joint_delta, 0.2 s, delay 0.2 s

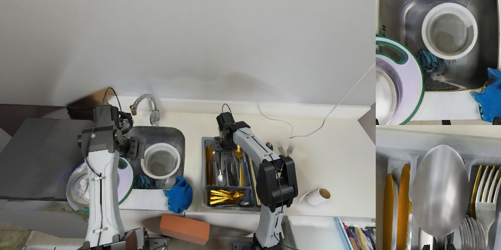R joints 18 115 94 -55 3 12, 422 -104 88, 25 2 -97, 9 -100 0, 15. L joints 13 78 98 -85 6 12, 274 277 293, 43 -1 -90, 0 -100 1, 92. Camera -69 72 877, 63 0 -78, 3 -100 3

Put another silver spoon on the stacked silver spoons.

R502500474530504504485
